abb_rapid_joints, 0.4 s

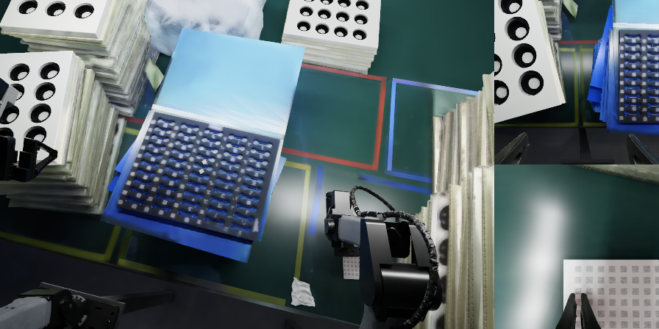R joints 9 133 57 -14 28 89, 328 -338 16, 8 -47 -88, -99 -17 0, 7. L joints 13 77 99 -84 7 12, 275 354 455, 47 -2 -88, -1 -100 2, 93. Camera 152 -64 943, 35 8 -93, 22 -97 0
T_ROB_R: MoveAbsJ [9.2,132.9,57.1,-14.0,28.1,89.2], vmax, fine, tool0;
T_ROB_R: g_MoveTo 7.3;
T_ROB_L: MoveAbsJ [13.1,77.3,98.9,-84.5,7.1,11.8], vmax, fine, tool0;
T_ROB_L: g_MoveTo 93.2;

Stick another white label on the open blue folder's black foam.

T_ROB_R: MoveAbsJ [9.5,119.6,55.8,-24.8,27.4,83.8], vmax, fine, tool0;
T_ROB_R: g_MoveTo 2.1;
